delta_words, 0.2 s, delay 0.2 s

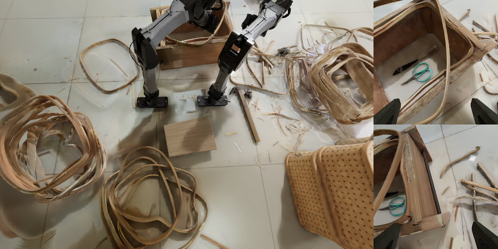R 369 626 755, -12 71 69, 96 25 -9, 91. L 110 575 710, 31 75 59, 88 2 -48, 92. Camera 898, 2 96 28, 100 -2 0

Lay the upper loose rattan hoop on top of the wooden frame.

R right 0 tipaway 0 open 1 L left 1 up 4 near 1 tipright 1 open 1
